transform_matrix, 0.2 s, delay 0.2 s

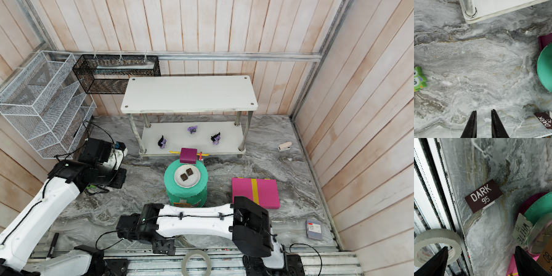R 95 51 107, 23 -9 -97, 97 -7 24, 77. L 268 236 187, 43 -11 -90, -26 -97 0, 15. Camera -118 -57 882, 63 -2 -78, -2 -100 1
right matrix: 0.087 0.969 0.231 0.095 0.993 -0.068 -0.092 0.051 -0.073 0.237 -0.969 0.107; gripper: 0.077
left matrix: 0.865 -0.256 0.432 0.268 -0.231 -0.967 -0.110 0.236 0.446 -0.005 -0.895 0.187; gripper: 0.015

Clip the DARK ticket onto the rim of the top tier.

right matrix: -0.238 0.952 0.192 0.098 0.915 0.286 -0.283 0.065 -0.325 0.108 -0.940 0.079; gripper: 0.078
left matrix: 0.864 -0.256 0.433 0.268 -0.231 -0.967 -0.110 0.236 0.447 -0.005 -0.895 0.187
